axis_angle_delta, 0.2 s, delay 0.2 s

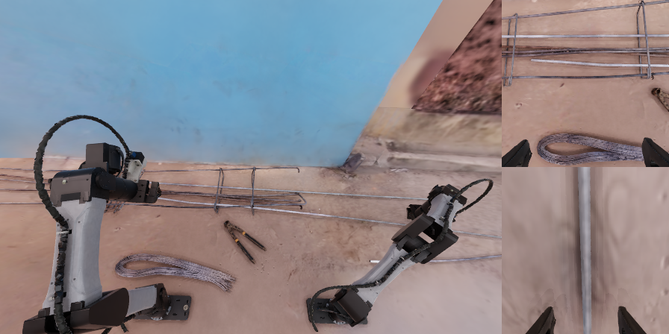R 321 -732 29, 2 -17 -98, -99 12 -4, 56. L 277 351 300, 48 1 -88, -2 -100 -2, 93. Camera -53 12 828, 65 -1 -76, 2 -100 2

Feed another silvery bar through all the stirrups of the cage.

right position: -0.2 -0.1 -0.2; rotation: 0.21 0.85 -0.48 0.7
left position: 0.0 0.0 0.0; gripper: 9.3
